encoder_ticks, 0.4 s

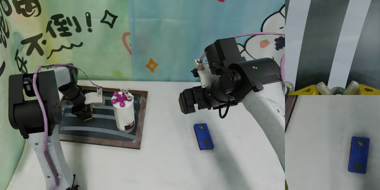R joints 18 71 82 -73 1 1, 262 -147 261, 44 13 -89, 29 -96 0, 90. L joints 12 114 78 -53 16 89, 364 266 29, 6 -26 -96, -97 -23 0, 34. Camera -118 -2 726, 65 5 -76, 7 -100 -1
2252,2854,2976,1219,2055,2055,90,2188,3349,2937,1442,2227,3064,34

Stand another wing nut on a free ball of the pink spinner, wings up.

2252,2854,2976,1219,2055,2055,90,2265,3329,2877,1440,2497,3157,30
